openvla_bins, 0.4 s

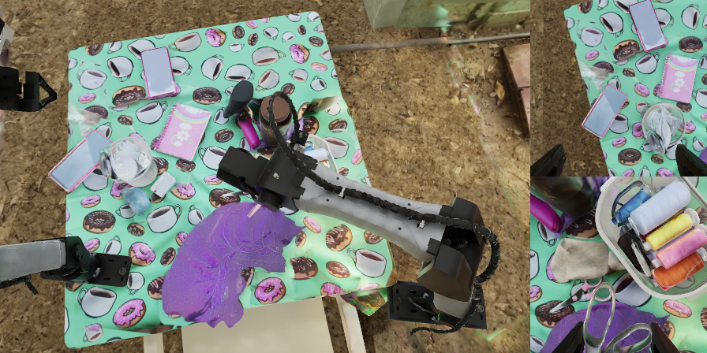R 35 18 728, 9 -3 100, 93 37 -8, 55. L -429 -149 608, 7 -12 99, 100 8 -6, 93. Camera 810, -1 -33 -94

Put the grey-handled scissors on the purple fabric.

107 160 131 125 130 127 133 128 128 128 128 128 128 255
